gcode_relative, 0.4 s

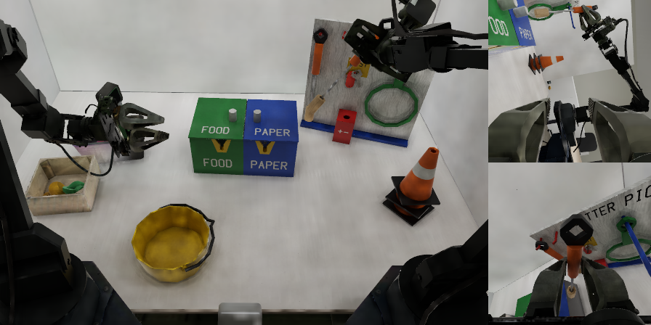R 491 -262 305, 90 -1 -43, -25 -83 -49, 20. L 331 168 219, 0 -100 0, -21 0 98, 43. Camera -257 -6 697, 72 1 -70, 1 -100 0

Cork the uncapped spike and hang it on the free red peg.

T1 G91 G1 X22.7 Y9.0 Z-30.6 A-15.0 B1.1 C-3.4 S0.0
T2 G91 G1 X0.0 Y0.0 Z0.0 A0.0 B0.0 C0.0 S43.6
